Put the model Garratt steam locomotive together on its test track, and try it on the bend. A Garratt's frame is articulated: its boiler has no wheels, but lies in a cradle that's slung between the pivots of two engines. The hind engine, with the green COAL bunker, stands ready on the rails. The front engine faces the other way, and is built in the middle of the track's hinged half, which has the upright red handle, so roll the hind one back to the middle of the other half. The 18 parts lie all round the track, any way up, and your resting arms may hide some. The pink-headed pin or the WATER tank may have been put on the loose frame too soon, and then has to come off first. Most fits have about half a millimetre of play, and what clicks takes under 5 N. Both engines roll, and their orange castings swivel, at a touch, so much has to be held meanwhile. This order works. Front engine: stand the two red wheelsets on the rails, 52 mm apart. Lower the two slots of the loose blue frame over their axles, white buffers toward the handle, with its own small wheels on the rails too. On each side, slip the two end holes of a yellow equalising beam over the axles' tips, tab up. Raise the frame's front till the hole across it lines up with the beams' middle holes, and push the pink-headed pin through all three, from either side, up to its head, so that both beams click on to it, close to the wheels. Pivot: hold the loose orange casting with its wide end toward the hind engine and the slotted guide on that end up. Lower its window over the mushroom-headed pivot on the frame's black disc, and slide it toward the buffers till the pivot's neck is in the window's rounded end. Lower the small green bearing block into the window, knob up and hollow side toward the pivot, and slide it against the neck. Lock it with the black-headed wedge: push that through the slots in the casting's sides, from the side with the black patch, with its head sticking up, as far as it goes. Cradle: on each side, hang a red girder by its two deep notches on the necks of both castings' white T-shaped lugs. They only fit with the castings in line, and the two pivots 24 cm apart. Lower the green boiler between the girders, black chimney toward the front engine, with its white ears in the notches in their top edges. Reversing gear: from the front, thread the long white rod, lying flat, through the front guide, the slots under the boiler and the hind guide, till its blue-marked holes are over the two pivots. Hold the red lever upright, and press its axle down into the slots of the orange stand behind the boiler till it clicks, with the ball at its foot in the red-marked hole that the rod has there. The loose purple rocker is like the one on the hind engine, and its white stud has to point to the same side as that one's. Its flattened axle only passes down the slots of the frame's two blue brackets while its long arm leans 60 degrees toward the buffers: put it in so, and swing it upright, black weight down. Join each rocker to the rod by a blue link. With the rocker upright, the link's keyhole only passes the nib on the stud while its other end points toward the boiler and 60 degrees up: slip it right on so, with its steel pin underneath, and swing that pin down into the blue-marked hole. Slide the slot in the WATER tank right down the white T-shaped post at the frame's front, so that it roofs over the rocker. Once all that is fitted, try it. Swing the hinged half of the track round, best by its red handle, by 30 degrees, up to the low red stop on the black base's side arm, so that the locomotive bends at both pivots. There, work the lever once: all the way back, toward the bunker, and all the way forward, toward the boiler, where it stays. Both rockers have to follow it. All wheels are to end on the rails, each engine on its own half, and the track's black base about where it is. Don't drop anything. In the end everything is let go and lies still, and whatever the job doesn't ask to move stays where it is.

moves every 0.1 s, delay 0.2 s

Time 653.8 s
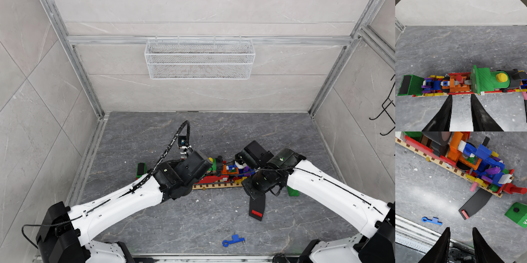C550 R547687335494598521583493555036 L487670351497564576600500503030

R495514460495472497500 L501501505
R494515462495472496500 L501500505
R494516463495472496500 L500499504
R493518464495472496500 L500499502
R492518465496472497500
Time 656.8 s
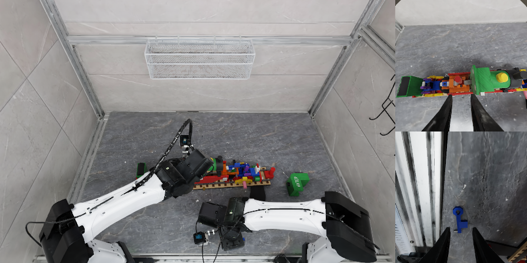C550 R526713301500600505482496598036 L488671352497565576600502502030

hold
hold
hold
hold
hold
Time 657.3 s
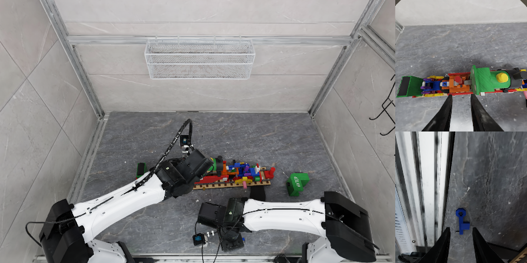C550 R525713300500600502481498598036 L488670352497565576600502502030

R499502502501500501500
R497505502502500502500
R497513502502500503500
R499520501502500502500
R504521499
R506521499
R505518499
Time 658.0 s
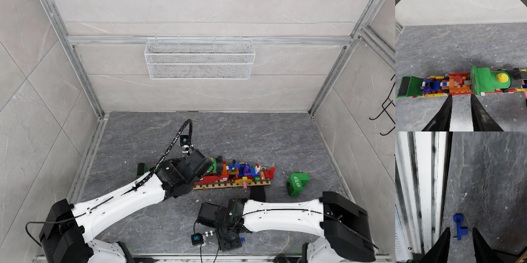C550 R523716301496600503481496598036 L488670352497565576600502503030

R505517499
R506516499
R506515499
R507515499
R507513499
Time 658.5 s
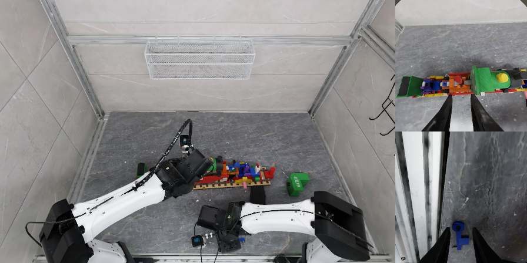C550 R523720301495600504481495598036 L488670352497565576600502503030

R509512498500500497500
R510510498500500496500
R511509497500500496500
R511508497500500497500
R510507498
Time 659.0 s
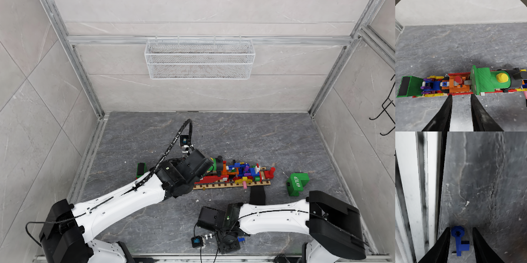C550 R523722301496600504481496598036 L488670352497565576600502503030

R510506498
R509505498
R509505498
R508504498
R504502500
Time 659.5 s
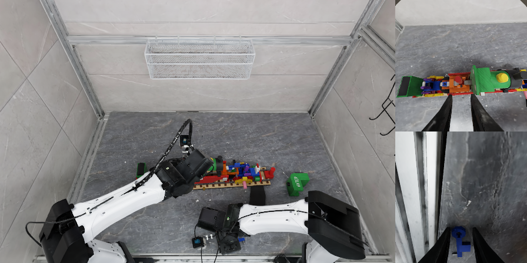C550 R524724301497600503481496598036 L488670352497565576600502503030

hold
R502500500501500499480
R502500500501500499480
R502500501501501500489
R502500502501501500495
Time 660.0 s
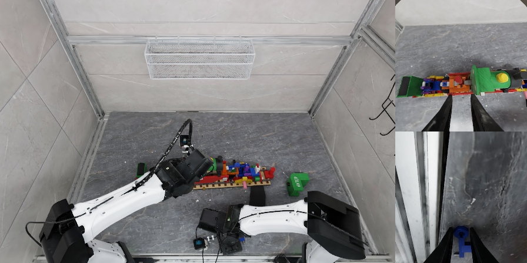C550 R525724300498600503480497598022 L488670352497565576600502503030

R501500501501501500495
R501500501501501500495
R501500501500501500505
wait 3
R501498500500500499490 L499498500498500498500
R501496501 L499495500496500496500
R501492501 L499492500493500492500
R501488501 L501490498490501489500
R498480502502500499490 L502488496486501485500
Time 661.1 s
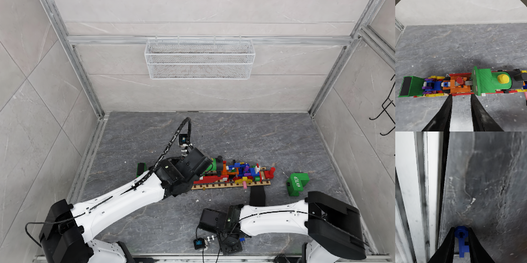C550 R525724300498600503480496598022 L487669353496566575600501504030

R494472504503499500490 L503486494482502482500
R488469509505498501490 L504489492483502483500
R485471511506498502490 L505495490485503486500
R488476510506498501490 L507502488487504490500
R491481507505498500490 L506503489489503492500
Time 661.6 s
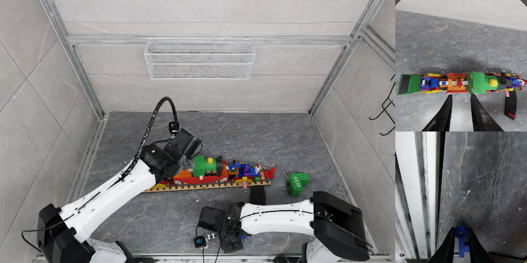C550 R525719302500600508480493598022 L485661355507575566598484507030

R491482507504497500490 L506501492491503493500
R489483507504497501490 L506500494492502493500
R488483508505497501490 L506499495493502493500
R488485508505497501490 L506499495494502494500
R490487506504497500490 L506499495495502494500
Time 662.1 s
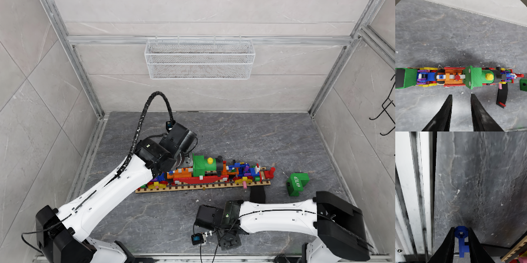C550 R524716305501599513479487597022 L485661353513580559597479508030

R491489505502497500490 L506500496496502495500
R492491503 L505501496497502496500
R493492502 L505500497498502497500
R493493501 L505500497498501497500
R493493501 L504500498498501497500
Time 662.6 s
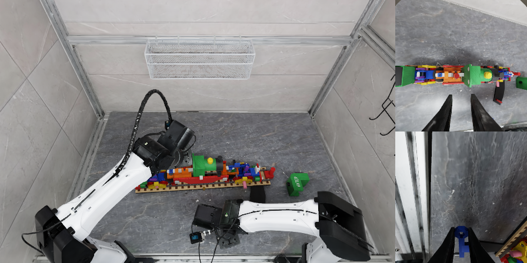C550 R523714306501599516478484596022 L486661353515581557597476508030

R493495501 L503500499
R497498500 L502500500
hold
hold
hold
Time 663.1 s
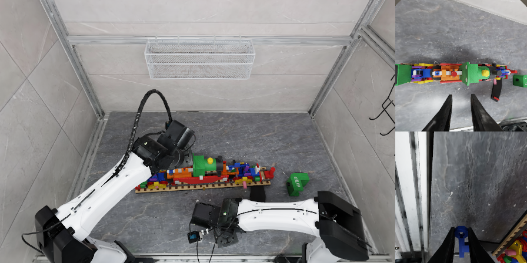C550 R521712307501599516476484596022 L487661352518582555596474508030

hold
R496496504503500500490 L499497501499500499509
R493493509505499500490 L499495501497499497509
R486484519512497499490 L499492500494500493505
R483478527516496497490 L500491497491500491500
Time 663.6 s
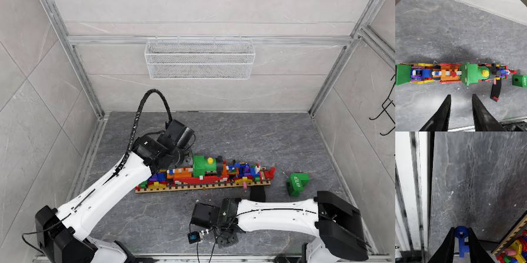C550 R520711307501598518476483595022 L486660353519582555596473508039

R487482522514496497490 L500495496492501493500
R490481524515496496490 L502493494488501490500
R492481525516496494490 L502491492484502487500
R487476531520495494490 L501487493482501485500
R483472534522495494490 L502487491482502484500
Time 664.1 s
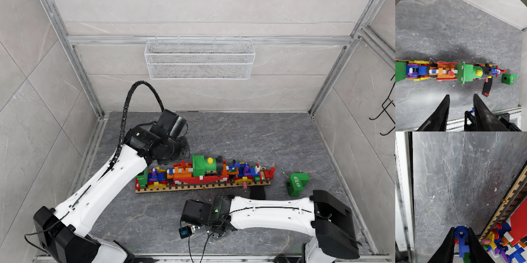C550 R513704315501594534470468590022 L486655354528584547591462514039

R488477529519496494490 L504492487484503487500
R488476530520496494490 L505495486485504489500
R488474532521495494490 L504495486486504489500
R489476528519495495490 L504496489489503491500
R487474531520495495490 L503497490490502492500
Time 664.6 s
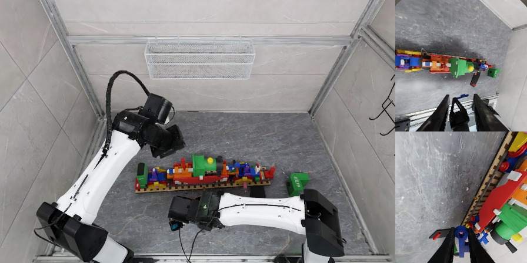C550 R505695326502584554462451578022 L485650355541584534584450522039

R485472533521496495490 L504497490491503493500
R485474531519496496490 L503498492492502494500
R484472533521496496490 L503499493494502496500
R483469534522496496490 L503501493496502498500
R483471531521497497490 L503501493497502499500
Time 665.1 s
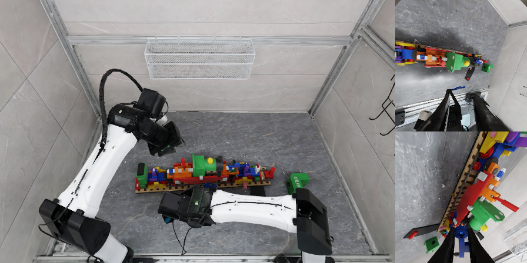C550 R499687335502572569453439564022 L484648354548583528580446526039

R482470532521497498490 L503502494498502499500
R484470533521497498490 L503501495498502499500
R487474528518498500490 L503501496
R487474527517499501490 L502502497
R488475525516499501490 L501501498
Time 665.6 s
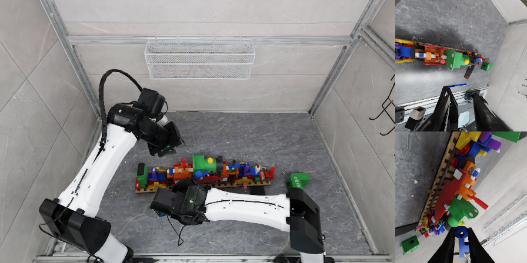C550 R493680344499557582444431547022 L485648353549583526579445526039

R488476525515500501490
R489477523514500502490
R491478521513501502490
R493481517511501503490
R495482516510502503490
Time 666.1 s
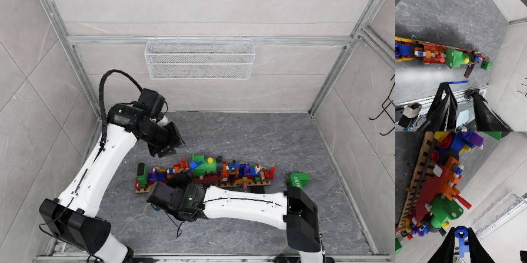C550 R488675349496547588440428536022 L485648353549583525579445526039

R495484515510502503490
R496484516510502503490
R496485516510502504490
R498487514508503504490
R500491511507504503490
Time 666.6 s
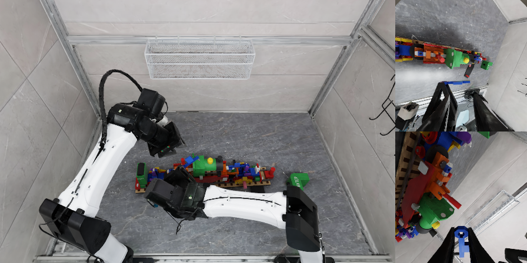C550 R486671352494541591439426529022 L485648353549583525579445526039

R502494509505504503490
R502494508505504503490
R502493508505504504490
R502492508505504504490
R502494507504503504490
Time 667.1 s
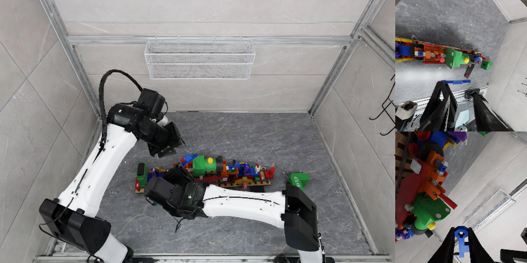C550 R485670353494539592439426528022 L485648353549583525580445526039

R502497505502502502490
R502499502
hold
R501502499
R501502499
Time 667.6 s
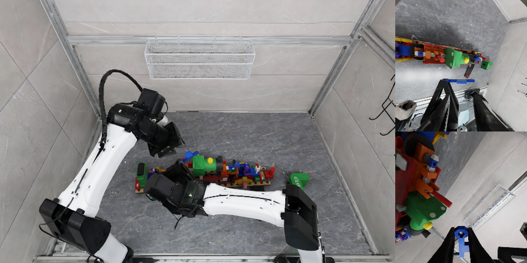C550 R485668355495536593442423527022 L485648353549583525580445526039

R501502499
R501502499
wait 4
L502502502
L505504504501500499500
L509510507
L512513509
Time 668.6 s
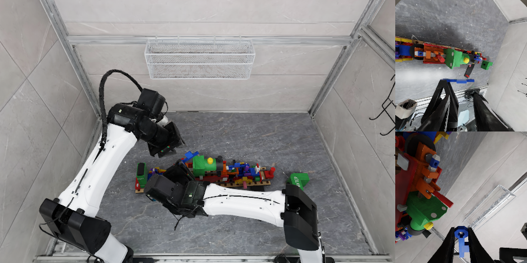C550 R486669355496536593442423527022 L485648353549583525580445526039

L512509509
L511507509503499499500
L509506508503498499500
L509507507
L508506506
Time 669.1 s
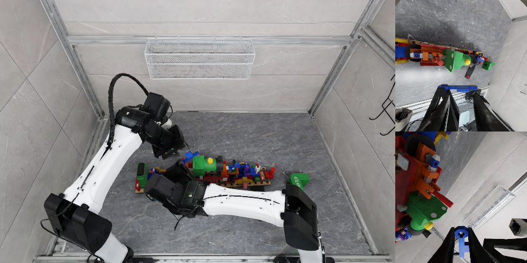C550 R486669355496536593442423527022 L488654354549584524580446525039

L508504506
L507504506502499499500
L506502506
L505502504
L504503502501500500500
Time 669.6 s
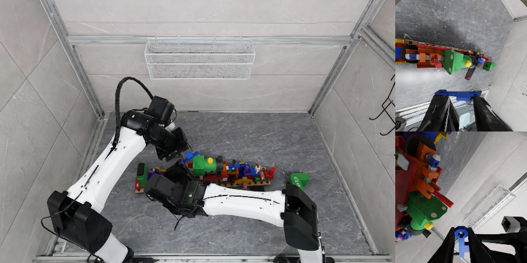C550 R486669355496536593442423527022 L490657355549584524580446526039

L504502501
L503499501
L503499502
L503499502
L503499502
L503499502
L502499502
L501499502
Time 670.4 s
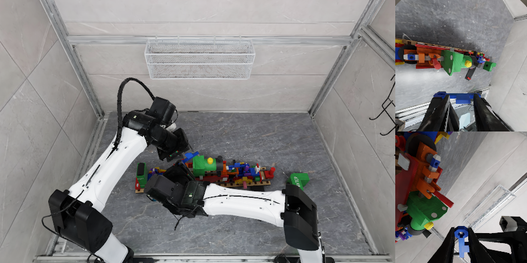C550 R486669355496536593442423527022 L491657355549584523580446525039

hold
hold
L500500500500500500478
L499500501500500500478
L499500500500500500488
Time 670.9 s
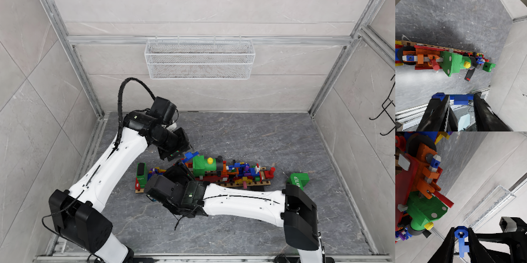C550 R486669355495536593442423527022 L491657355549583524580445525029

hold
hold
hold
R500499500500500501517 L499500500500500499506
R500499500500500501517
R500499500500500501512
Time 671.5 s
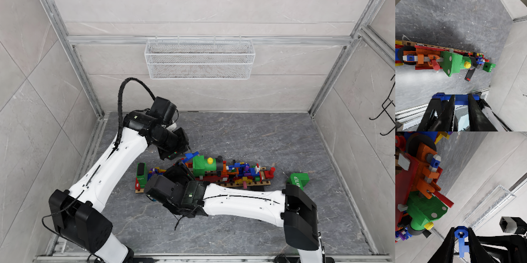C550 R486669355496536593442423527025 L491657355549584524580446525021

L500497500
L501497500
L501497500
R499498500 L501497500
L501497500
L501498499
L501498500
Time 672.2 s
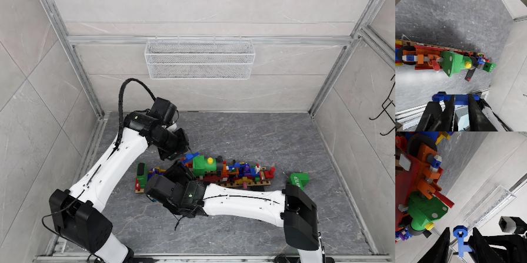C550 R486669355495536593441424527037 L491658355549584524580445525021

L500498500
L500498500
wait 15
R500498497 L499498500500500500490
R499497495
R500494488
R501492481
R502491476 L497500500500499500490
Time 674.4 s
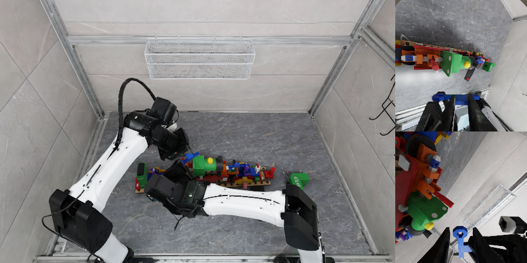C550 R485669355495536593443422527037 L491657355550583524580445525021

R504491476500500498500 L495500501
R507494481498499501500 L486502505504498497490
R509497485496497504500 L477505510508498494490
R509502491493494507500 L468512513512497491490
R507511494490491508500 L466517516514498489490
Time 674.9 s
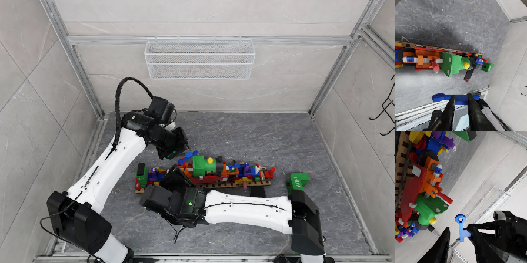C550 R484664346490538592447420527037 L487657356551581528578442524021

R501516497491491507500 L475515517513500490490
R497519499491490508500 L479516519515501489490
R496520499491489508500 L479517520517502488490
R496519498490488509500 L475523519517501488490
R494515498490487511500 L473523520518501488490
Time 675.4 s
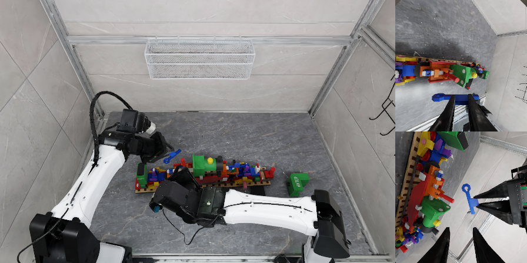C550 R486664343476545586454417531037 L473664360558569542569430520021

R493512498491488511500 L478519520518502488490
R493513497491488511500 L481520517518502489490
R492514496491488510500 L484518514517503490490
R493515496492488509500 L487519512515503492490
R493513497493490507500 L491515510512503494490
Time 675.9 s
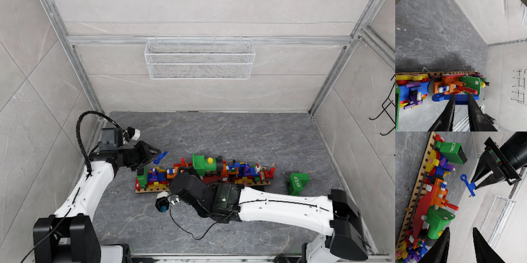C550 R486666342459550576463414536037 L461676365563554555559420511021

R494512497493490508500 L496516506509503495490
R494511497493490508500 L498518502506503496490
R495512496494490508500 L499520499504502497490
R495511497495491507500 L499520499502502497490
R494510496495493506500 L499518499501502497490
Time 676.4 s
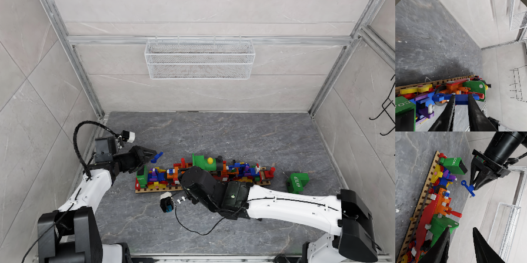C550 R486668341447552567468414541037 L458680367566544560555417501021

R495511496493490509500 L499518498
R496512496490487513500 L500518496
R497513496489487514500 L501517495
R494510494490487515500 L502515496
R490507492492488513500 L501513497
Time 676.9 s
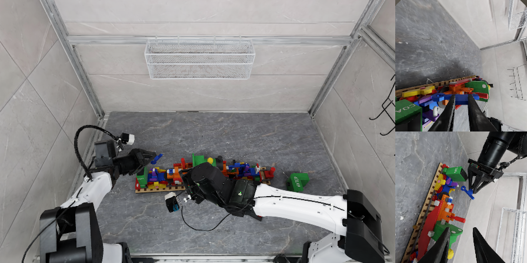C550 R487670341436552557473415546037 L457682367567542561554416499021

R491507491493489512500 L501514497
R492505494495492509500 L501514497
R494505495496494506500 L501514496
R495504497498496504500 L501512497
R497505497498497502500 L500506498
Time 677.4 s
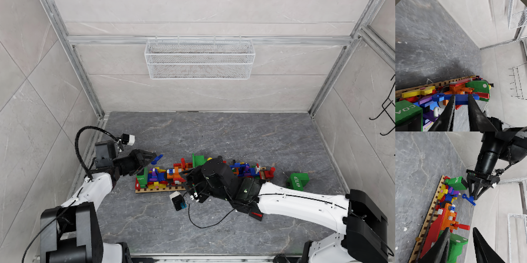C550 R485670339426548547478416550037 L457684366568542560554416499021

R498506499
R499506499
R499507500
R500507500
R499505500
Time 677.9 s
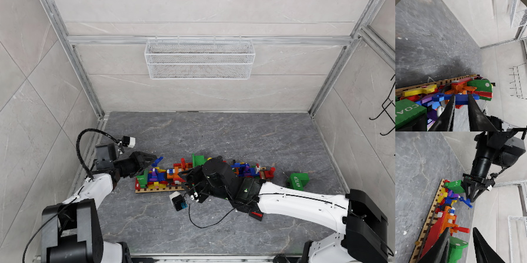C550 R484670339424547545478417551037 L457685366568542560553415499021

R499504500
R499503500
R500504500
R500504500
R500504500
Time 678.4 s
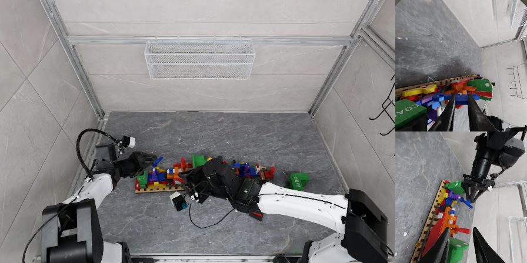C550 R484671338423546544479417551037 L457685366568542560553415499021

R500504500
R500504500
R500504500
R500504500
R500503500
R500502500
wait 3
L500500497499498500490
L499500494499497499490
L499499494499497499490
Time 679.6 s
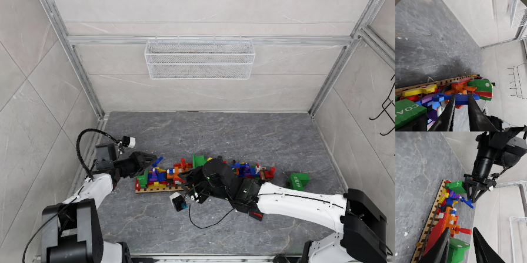C550 R484671338423547544478417551037 L458686366568542560553415499021

L498493498501497500490
L498492500501497500490
L498493500
L498494500
L498494501
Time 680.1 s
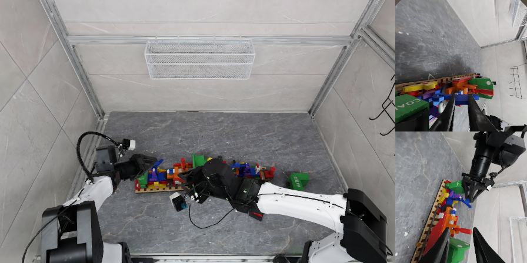C550 R484671338424547544478417551037 L458687364568542560552415501021

L498495501
L498497501
hold
hold
hold
